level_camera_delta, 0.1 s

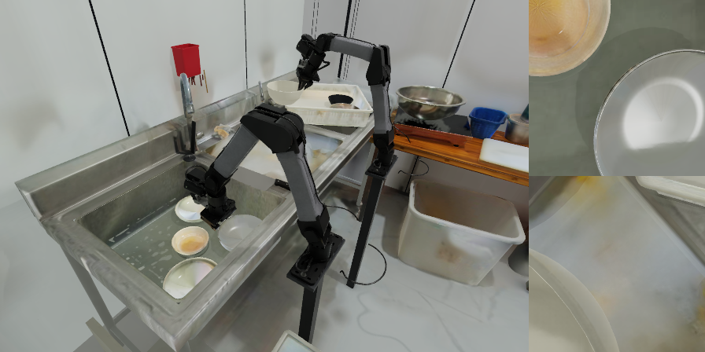R 170 390 1341, -32 89 32, 93 25 25, 7. L -154 669 734, -8 94 33, 60 -22 77, 56. Camera 707, 0 55 84, 100 0 0

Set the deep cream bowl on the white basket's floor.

R519498535500518497494 L518532489496498494501
